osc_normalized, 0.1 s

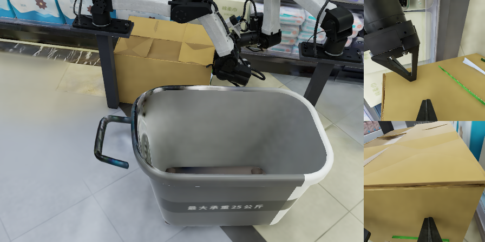R 233 -22 227, -16 96 -24, 98 12 -17, 0. L 152 -35 227, 93 8 -36, -36 0 -93, 0. Camera -1044 0 1203, 64 6 -76, 14 -99 4

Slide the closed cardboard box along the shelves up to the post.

[-0.002, 0.025, 0.001, 0.007, 0.000, 0.009, 1.00, -0.006, 0.035, 0.004, 0.025, -0.009, -0.001, 1.00]
